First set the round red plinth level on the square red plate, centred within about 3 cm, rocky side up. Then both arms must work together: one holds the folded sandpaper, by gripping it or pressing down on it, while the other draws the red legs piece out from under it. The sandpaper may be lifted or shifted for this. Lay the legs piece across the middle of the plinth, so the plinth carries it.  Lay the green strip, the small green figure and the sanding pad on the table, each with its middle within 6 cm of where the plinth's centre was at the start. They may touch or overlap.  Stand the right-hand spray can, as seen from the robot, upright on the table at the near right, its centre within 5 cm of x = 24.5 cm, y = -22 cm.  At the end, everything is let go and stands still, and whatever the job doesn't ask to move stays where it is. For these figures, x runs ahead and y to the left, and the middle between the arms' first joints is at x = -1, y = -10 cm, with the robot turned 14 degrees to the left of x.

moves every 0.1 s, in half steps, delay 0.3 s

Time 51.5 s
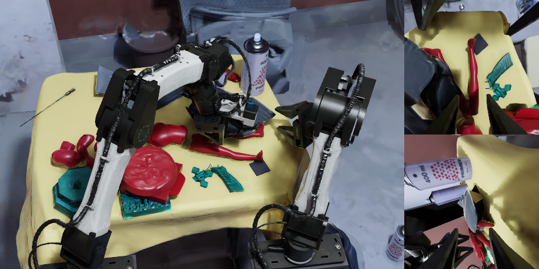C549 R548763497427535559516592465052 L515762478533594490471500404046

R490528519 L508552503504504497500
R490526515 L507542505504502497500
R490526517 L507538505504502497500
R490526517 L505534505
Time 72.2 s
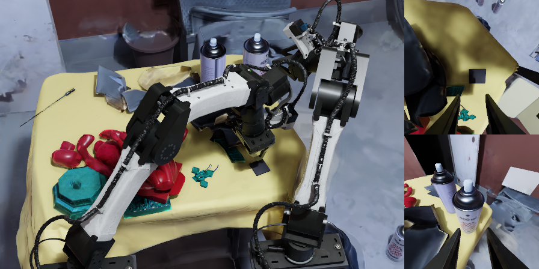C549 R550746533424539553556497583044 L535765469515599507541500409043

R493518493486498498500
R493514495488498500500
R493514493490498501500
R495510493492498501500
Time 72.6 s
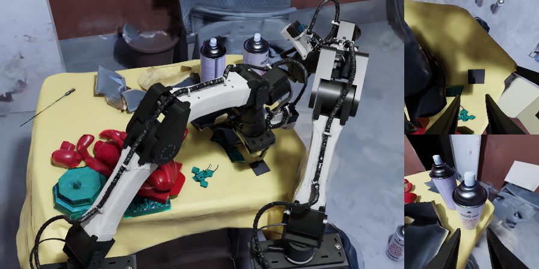C549 R550748532425543550555498583044 L535765469515599507541500409043

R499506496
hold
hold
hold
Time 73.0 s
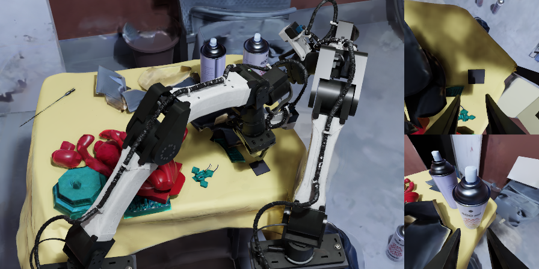C549 R549750531424545548554502584044 L535765469515599507541500409043

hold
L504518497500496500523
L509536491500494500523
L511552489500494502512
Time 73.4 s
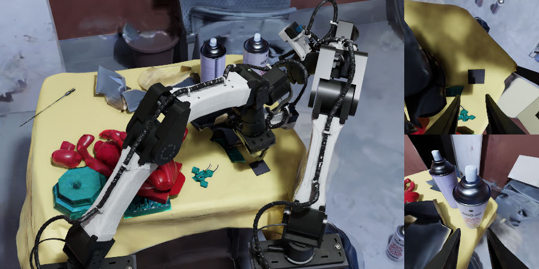C549 R549749531424545547554502584044 L535765469515599507541500409043

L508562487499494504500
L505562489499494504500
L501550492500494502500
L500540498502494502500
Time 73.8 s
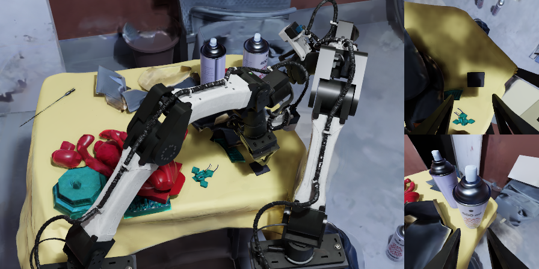C549 R549749531424545547554502584044 L537768468516598507541500409065

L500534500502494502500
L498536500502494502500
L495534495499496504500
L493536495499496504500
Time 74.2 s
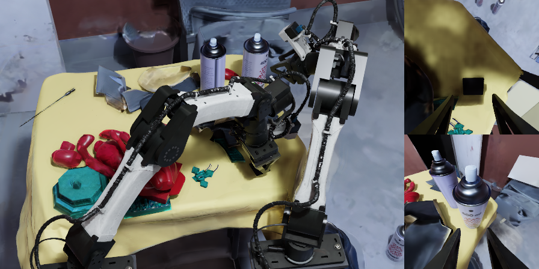C549 R549749531424545547554502584044 L538773468516598508542500409065

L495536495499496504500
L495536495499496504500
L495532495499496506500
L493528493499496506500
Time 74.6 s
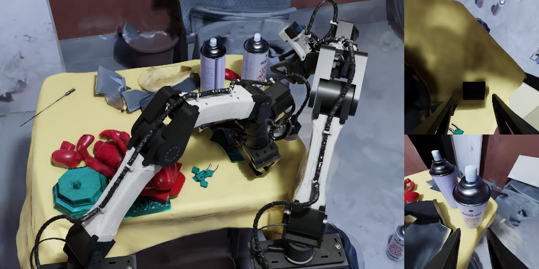C549 R549749531424545547554502584044 L538775468517598508542500409065

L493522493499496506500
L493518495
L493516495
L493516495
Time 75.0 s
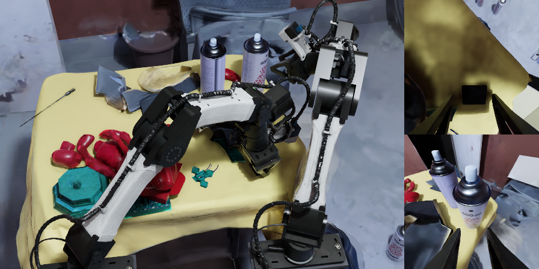C549 R549749531424545547554502584044 L538777468516598507542500409065

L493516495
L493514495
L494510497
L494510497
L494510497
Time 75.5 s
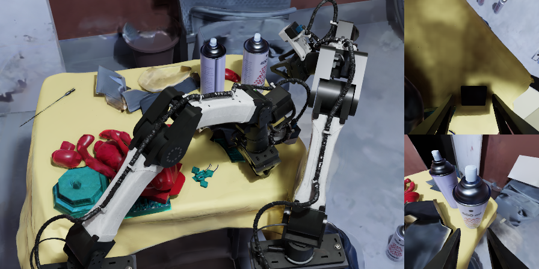C549 R549749531424545547554502584044 L538778468515599508543501410065

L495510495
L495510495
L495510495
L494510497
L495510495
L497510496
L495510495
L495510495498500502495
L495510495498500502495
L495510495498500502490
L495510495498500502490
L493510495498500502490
